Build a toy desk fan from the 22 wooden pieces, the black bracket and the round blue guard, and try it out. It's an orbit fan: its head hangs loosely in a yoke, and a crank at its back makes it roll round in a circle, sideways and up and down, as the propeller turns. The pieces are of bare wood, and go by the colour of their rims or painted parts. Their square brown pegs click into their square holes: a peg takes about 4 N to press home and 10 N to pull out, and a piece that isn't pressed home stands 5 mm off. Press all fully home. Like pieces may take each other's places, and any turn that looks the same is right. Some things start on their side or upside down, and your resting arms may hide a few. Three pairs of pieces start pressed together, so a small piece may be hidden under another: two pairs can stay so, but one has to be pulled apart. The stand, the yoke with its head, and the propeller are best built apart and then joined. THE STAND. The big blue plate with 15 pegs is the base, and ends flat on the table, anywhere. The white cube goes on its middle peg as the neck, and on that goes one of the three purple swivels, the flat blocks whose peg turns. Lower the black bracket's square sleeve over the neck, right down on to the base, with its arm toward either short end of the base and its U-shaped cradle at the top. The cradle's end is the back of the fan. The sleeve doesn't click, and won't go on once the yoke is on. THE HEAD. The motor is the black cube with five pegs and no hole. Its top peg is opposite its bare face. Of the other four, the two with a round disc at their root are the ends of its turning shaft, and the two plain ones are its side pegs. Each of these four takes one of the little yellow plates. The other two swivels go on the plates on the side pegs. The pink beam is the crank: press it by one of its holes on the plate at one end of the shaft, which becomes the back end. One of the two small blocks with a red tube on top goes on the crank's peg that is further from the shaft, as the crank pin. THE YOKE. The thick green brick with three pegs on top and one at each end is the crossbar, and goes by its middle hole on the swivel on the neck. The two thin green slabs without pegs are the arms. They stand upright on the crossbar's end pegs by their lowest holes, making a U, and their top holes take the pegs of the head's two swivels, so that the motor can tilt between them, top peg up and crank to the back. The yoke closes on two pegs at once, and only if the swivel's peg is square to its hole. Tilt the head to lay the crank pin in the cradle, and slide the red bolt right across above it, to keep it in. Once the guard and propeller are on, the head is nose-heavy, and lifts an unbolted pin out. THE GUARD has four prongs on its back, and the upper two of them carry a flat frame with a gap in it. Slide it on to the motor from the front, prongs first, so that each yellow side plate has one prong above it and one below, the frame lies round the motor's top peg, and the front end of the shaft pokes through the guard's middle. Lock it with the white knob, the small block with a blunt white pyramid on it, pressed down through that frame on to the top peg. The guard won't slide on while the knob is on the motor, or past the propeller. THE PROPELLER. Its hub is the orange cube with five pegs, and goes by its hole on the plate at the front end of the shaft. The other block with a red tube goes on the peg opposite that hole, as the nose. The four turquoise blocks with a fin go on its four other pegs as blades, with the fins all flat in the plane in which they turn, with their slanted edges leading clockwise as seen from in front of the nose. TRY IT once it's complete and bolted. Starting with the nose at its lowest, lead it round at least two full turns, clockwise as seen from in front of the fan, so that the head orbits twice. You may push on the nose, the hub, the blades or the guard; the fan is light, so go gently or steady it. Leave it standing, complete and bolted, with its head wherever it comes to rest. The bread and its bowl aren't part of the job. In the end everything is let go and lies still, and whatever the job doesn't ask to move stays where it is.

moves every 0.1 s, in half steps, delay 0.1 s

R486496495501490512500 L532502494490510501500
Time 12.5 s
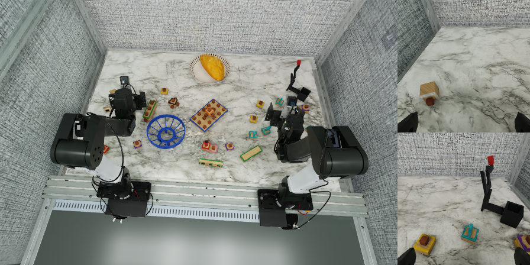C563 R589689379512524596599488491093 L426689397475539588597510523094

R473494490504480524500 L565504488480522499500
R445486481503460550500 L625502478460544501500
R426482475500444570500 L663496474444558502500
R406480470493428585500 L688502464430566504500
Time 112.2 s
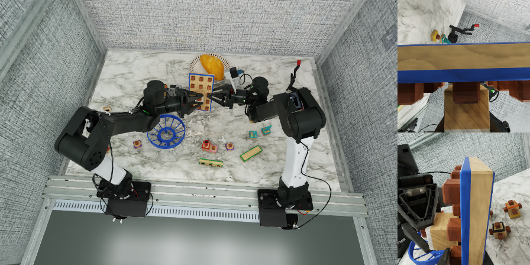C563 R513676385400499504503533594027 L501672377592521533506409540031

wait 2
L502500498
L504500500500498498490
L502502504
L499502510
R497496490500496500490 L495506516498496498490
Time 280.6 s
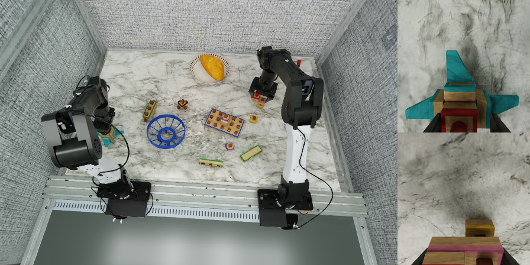C563 R572707401494600500594506466063 L401701360476597498503502600045

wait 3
R500500498
R504500496500496500490
R504500496
R504500494
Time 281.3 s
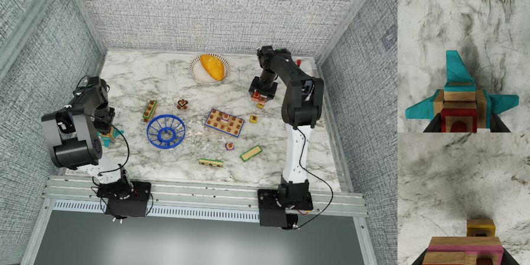C563 R572706402493600500594506467063 L401701360476597498503502600045

R503504492
R503508492
R503510492
R503512492
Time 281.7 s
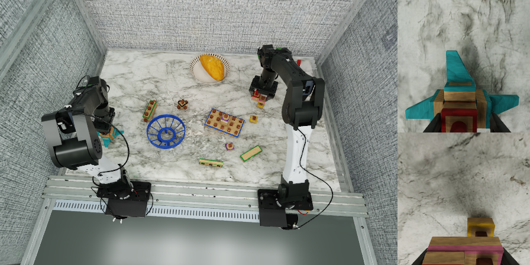C563 R572705402493600501595507468063 L401701360476597498503502600045

R503512492
R503510492
R502506496
hold
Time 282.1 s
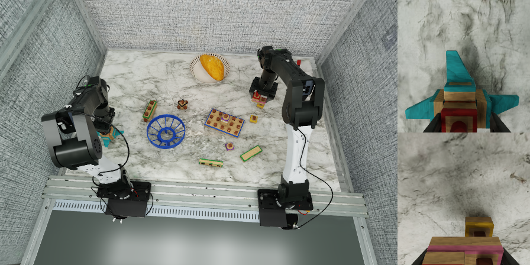C563 R572706400494600499595506468063 L401701360476597498503502600045

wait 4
R500500502
R500500504
hold
R500502504
R500502504
R500504502
R500506504
R498508504
R500508502
R500508502
R500508502
R500508500
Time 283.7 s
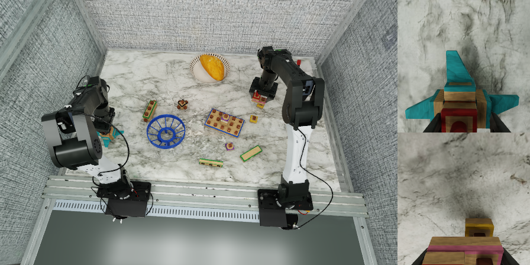C563 R572706401493600500595506468063 L401701360476597498503502600045

R500508500
R500508500
R500508500
R500508498
R500506498
R500506498
R500506498
R500506498
R500506498
R500506498
R500506498
R500506498
R500504498
hold
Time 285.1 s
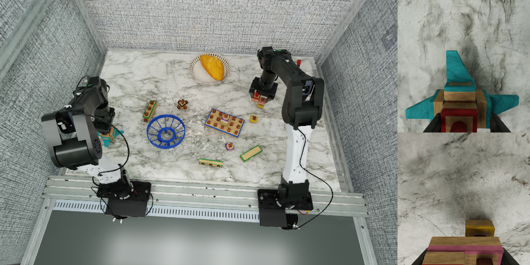C563 R572707401493600500595506468063 L401701360476597498503502600045

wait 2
R500504500
R500508502500502500490
R500512502
R500514502
R500524498498502500490
R498530496496502500490
R497548488490502501490
R497564482486502501490
R497566480486502501490
R497570478484502501490
R496576476482502501490
R498576476482502501490
R498576476482502501490
R498576476482502501490
R498576476482502501490
R499550488490502501490
R500524498498502498490
R500526498
R500526498
R500526498
R500526498
R500528498
R500528498
R500528498
R500528498
R500512498
R498496500
R498490500500502500490
R498484502
R498486502
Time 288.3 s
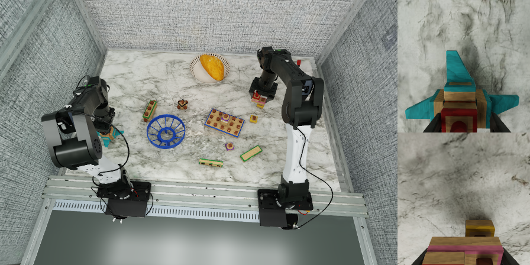C563 R572707401494600499594506467063 L401701360476597498503502600045

R498486504
R498486504
R498486504
R498486506
R498486506
R498486506
R498490502
R500494500
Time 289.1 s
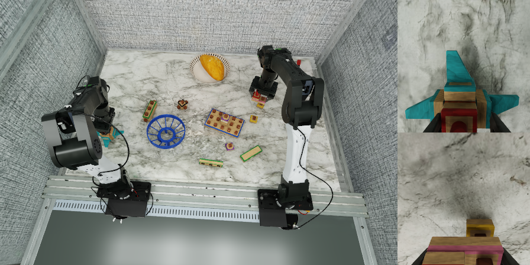C563 R572706402493600500594506467063 L401701360476597498503502600045

R500496500
R500496500
R500496502
R500496502
R500496502
R500496502
hold
R500496502
R498496502
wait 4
R500500498
R502502494
R502502494
R502504494
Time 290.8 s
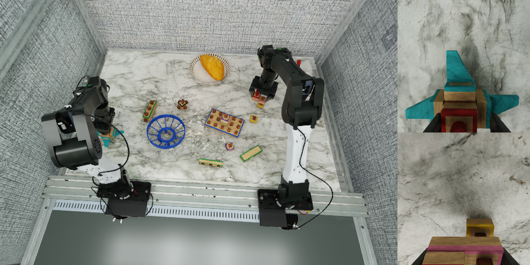C563 R572706401494600500594506467063 L401701360476597498503502600045

R500502494
R500502496
R500502494
R502502494
R502502494
R500500494
hold
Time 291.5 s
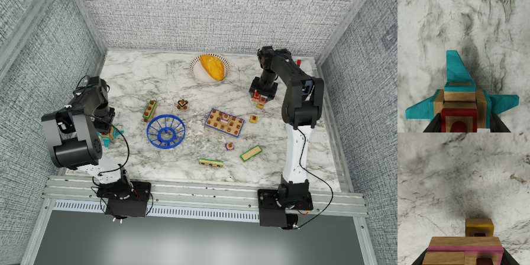C563 R572707401494600499594506467063 L401701360476597498503502600045

R500496500
R500496502
hold
hold
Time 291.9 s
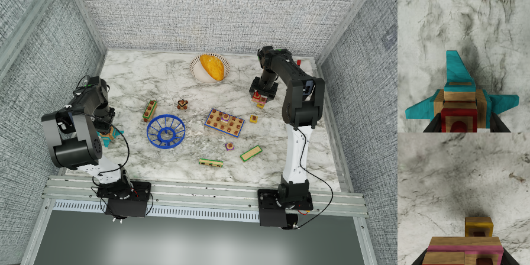C563 R572706401493600500594506467063 L401701360476597498503502600045

hold
R500500500
R500500502498498500490
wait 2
R498500504
R500502504
R500506500
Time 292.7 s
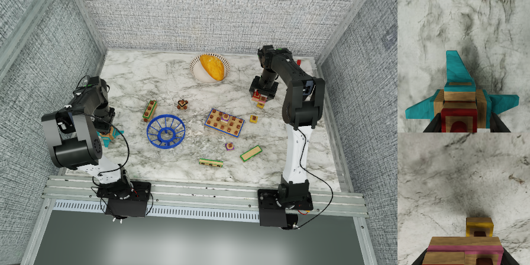C563 R572705402493600501594507467063 L401701360476597498503503600045

R500508500
R500512496
R500512498
R500512498
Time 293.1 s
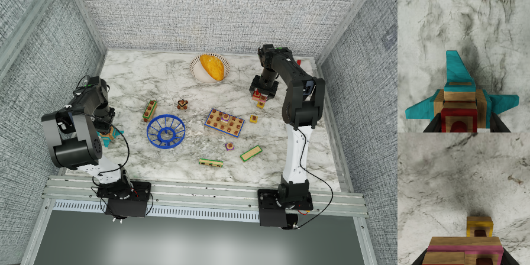C563 R572704402493600501594507467063 L401701360476597498503503600045

R500512498
R500508498
hold
hold
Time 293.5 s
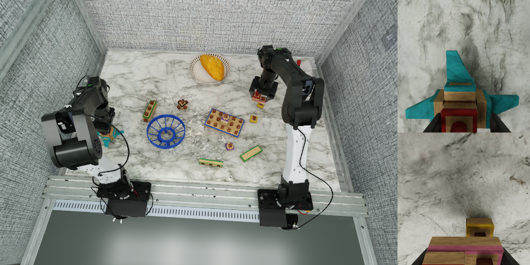C563 R572706401493600500594506467063 L401701360476597498503503600045

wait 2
R502500496
R502502496
R500504496
R500504496
R502504494
R502504494
R502504494
R500504494
R500502496
hold
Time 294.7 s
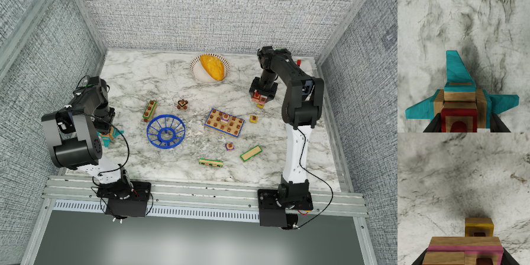C563 R572706401493600499594506467063 L401701360476597498503503600045

hold
R500496502
R500496502
R500496500
R500496500
R500496500
R500494500
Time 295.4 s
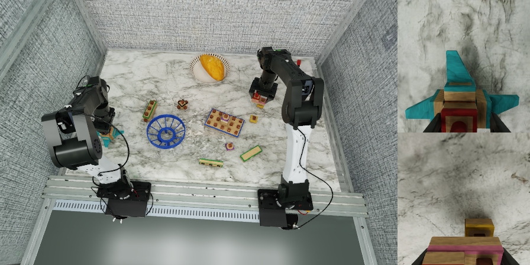C563 R572706401493600499594506467063 L401701360476597498503503600045

R500494500
R500494500
R500494500
R500494500
R500494500
R500494500
R500496502
R500496502
R500496502
R500496502
R500496502
R500494504
R500492504
R500492504
R500494506
R500496506
R500496506
R500498506
R500500506
R500500506
R500500506
R500500506
R500500506
R500500506
R500500504
R500502504
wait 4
R500504500
hold
R500504500
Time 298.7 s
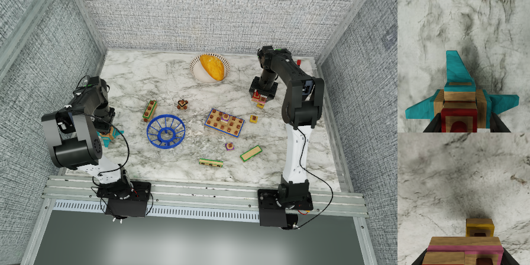C563 R572706401493600500594506467063 L401701360476597498503503600045

R500506498
R500506498
R500506498
R500506498
R500506498
R500506498
R500506498
R500506498
R500506498
R500506498
R500504498
hold
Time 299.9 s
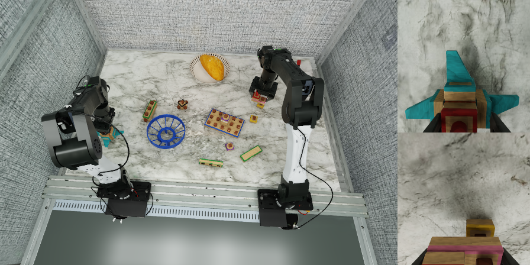C563 R572706401493600500594506467063 L401701360476597498503503600045

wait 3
R500494498
R502488498
R502488498
R500488498
R500490500
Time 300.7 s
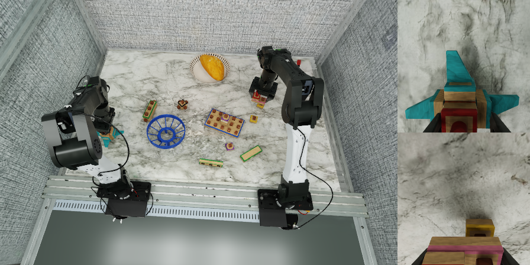C563 R572706401493600499594506467063 L401701360476597498503503600045

R500492500
R500494500
R500496500
hold
R500498500
R500500498
R500502498
hold
R500504498
R502504496
R502504496
R502504496
R500502496
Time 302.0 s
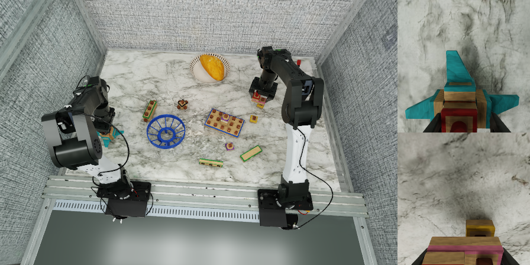C563 R572707401493600499594506467063 L401701360476597498503503600045

hold
hold
R500496500
R500494502
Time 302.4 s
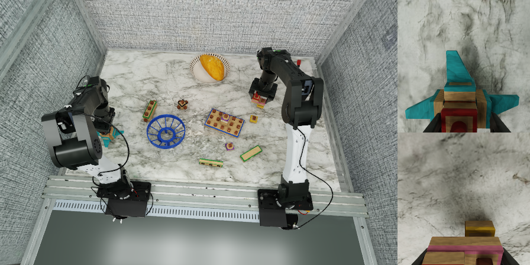C563 R572708401493600499594506467063 L401701360476597498503503600045

R500494502
R500494502
R500494502
R500494502
R500494502
R500494502
R500494502
R500494502
R500494502
R500496502
R500496502
R500496502
R500496502
R500496502
R500496502
R500496502
R500496502
R500498502
R500500502502498500490
R500504502
R500508500
R500518496498498500490
R499526492
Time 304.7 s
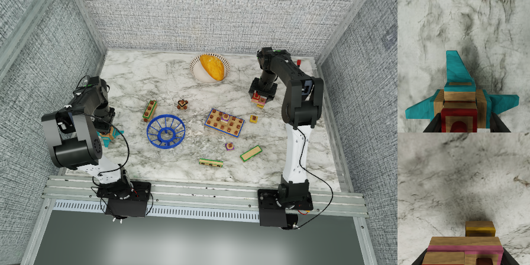C563 R572708401493600500594506468063 L401701360476597498503503600045

R499542482490498501490
R498556474484498501490
R498554474484498501490
R498558472482500501490
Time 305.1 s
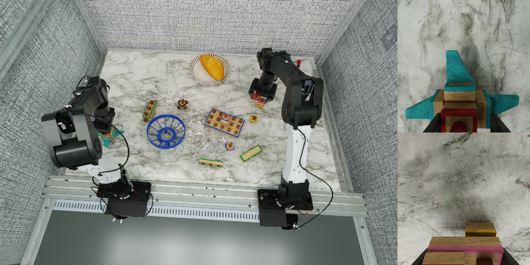C563 R572709401493600500595506468063 L401701360476597498503503600045

R498564468480500501490
R498562468480500501490
R498562468482500501490
R498562470482500501490
R500560470482500501490
R501530484490500501490
R502504494496500498490
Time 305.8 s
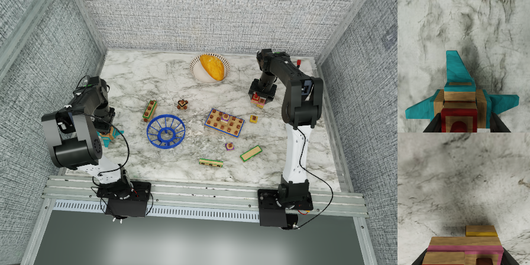C563 R572709401493600500595507468063 L401701360476597498503503600045

R502506494
R502506494
R502508494
R500508494
R500508496
R502508496
R500508496
R500508496
R500508496
R500508498
R500508498
R500508498
R500508498
R500508498
R500508498
R500508498
R500508500
R500506500
R500506500
R500504500
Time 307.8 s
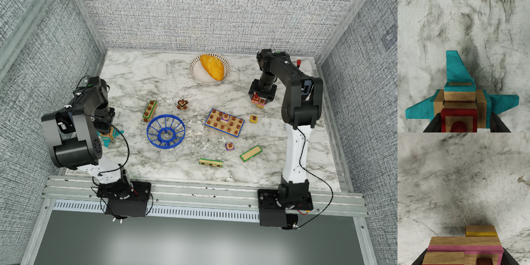C563 R572709401493600499595506468063 L401701360476597498503503600045

R500504500
R500504500
R502504500
R502504498
R500504498
R500504498 L506486502
R500504496 L510472501500502500500
R502504496 L516446501
R502504496 L520420503
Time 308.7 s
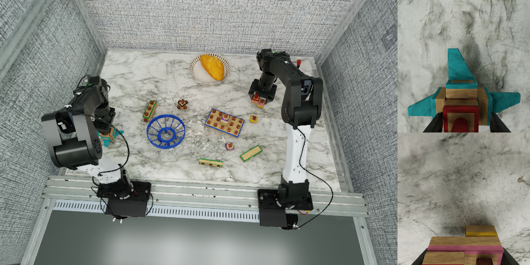C563 R572709401493600499595506468063 L402699360476597497504504600045

R500504496 L548398491502518500500
R500504498 L576390473496536498500
R500504496 L597414454488566497500
R502504496 L603440443480588495500
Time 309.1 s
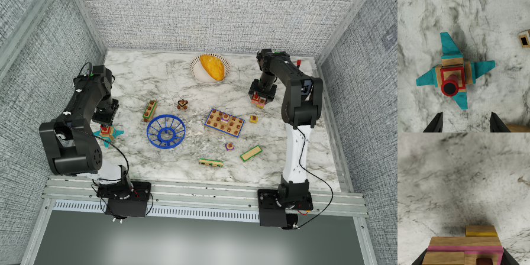C563 R572709401493600499595506468063 L411685361476597504517501599045

R502504498 L602468439476600496500
R500504496 L602482441476608496500
R500504496 L603492445478612495500
R500504498 L603500445478612495500
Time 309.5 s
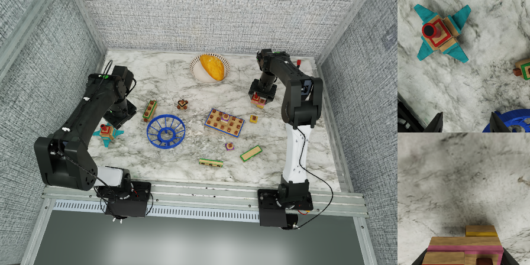C563 R572709401493600499595506468063 L432679355480598508570508571045

R502504498 L603508443478612497500
R502504498 L603512445480612497500
R500504498 L601516445482612499500
R500504498 L601516449484612499500
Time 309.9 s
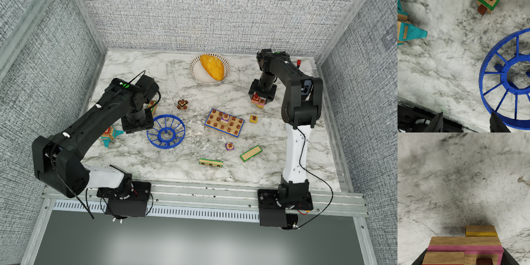C563 R572710401493600499595506468063 L451680347485599509598513518045

R500504498 L603520451484612499500
R500504498 L605526455484612499500
R500504498 L610528459486612497492
R502504498 L616528461488612495492
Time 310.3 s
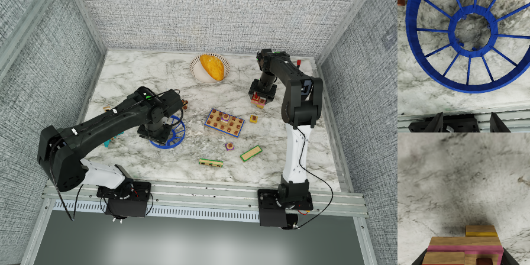C563 R572710401493600499595506468063 L468685338488599507590514458042

R502504498 L620526462488612493489
R500504498 L628524466489614491493
R500504498 L632526466489614489490
R500504496 L634528463489616489493
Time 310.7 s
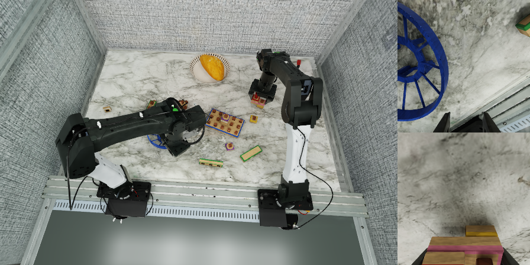C563 R572710401493600499595506468063 L485690330490599506551511415028

R502504498 L638534459487616489486
R500504498 L642536457487618489490
R500504498 L630534460489586489481
R500504498 L614530463491554489485
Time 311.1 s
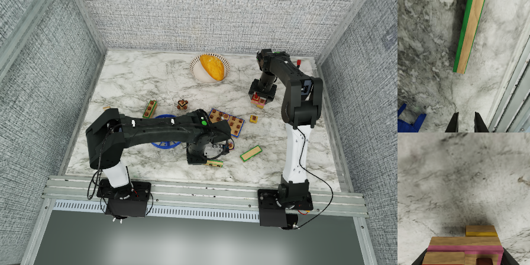C563 R572710401493600499595506468063 L505697321493600504498504400003

R500504498 L575516477495526488500
R502504498 L543504487495510490500
R502504498 L524496494495504492500
R500504498 L518496497495502492500
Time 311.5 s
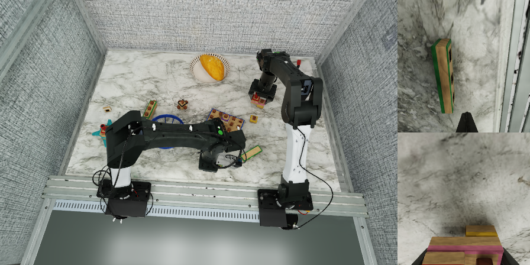C563 R572710401493600499595506468063 L512700318495600504487504401000

R500504498 L518496497495502492500
R500504498 L516496497496502494500
R500504498 L514496497496500494500
R500504498 L512498499
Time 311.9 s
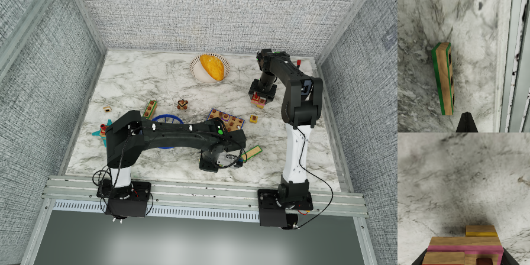C563 R572710401493600499595506468063 L513699318497600503486503401000

R502504498 L504502500
R502504498
R500504498
R500504498
